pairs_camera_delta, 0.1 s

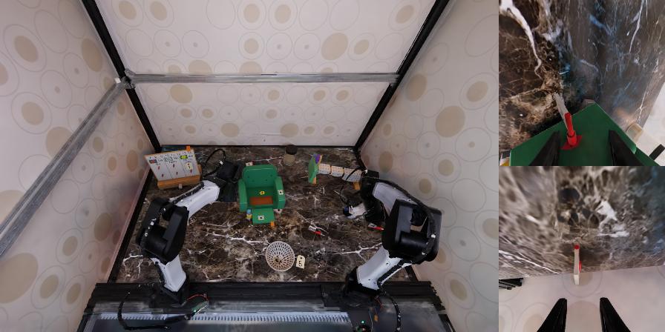R 534 224 883, 51 64 58, 25 -75 61, 31. L -76 111 946, 14 18 97, 7 -98 17, 48. Camera 884, 1 -64 -77

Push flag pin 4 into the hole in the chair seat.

R: position x=+0 y=+0 z=+0 grip=+1 | L: position x=-3 y=+0 z=+0 rotation rx=+0.1 ry=-0.9 rz=-0.2 grip=+1
